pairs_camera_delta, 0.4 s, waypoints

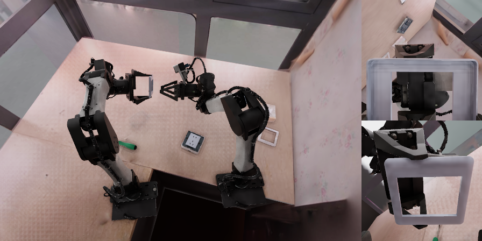R -75 -132 806, -100 -3 -6, -5 -32 95, 93. L -134 -143 792, 89 -11 44, 6 -94 -35, 86. Camera 865, -2 -48 -88

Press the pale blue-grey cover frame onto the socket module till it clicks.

R: position x=-9 y=-11 z=-6 rotation rx=+1.6 ry=-0.1 rz=+1.0 grip=+1 | L: position x=+0 y=-1 z=+0 rotation rx=+0.0 ry=-0.1 rz=+0.1 grip=-41
